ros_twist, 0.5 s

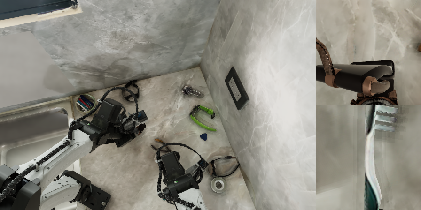R 179 -72 32, 16 -8 -98, -36 -93 2, 11. L 269 171 55, 42 -32 -85, -61 -80 0, 48. Camera 109 -14 864, 34 17 -93, 45 -89 0

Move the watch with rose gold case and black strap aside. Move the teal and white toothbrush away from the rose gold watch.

right_twist: {linear: {x: 0.000, y: -0.001, z: 0.002}, angular: {x: 0.00, y: 0.00, z: 0.00}}
right_gripper: {position: 0.005}
left_twist: {linear: {x: 0.000, y: 0.000, z: 0.001}, angular: {x: 0.00, y: 0.00, z: 0.00}}
left_gripper: {position: 0.043}
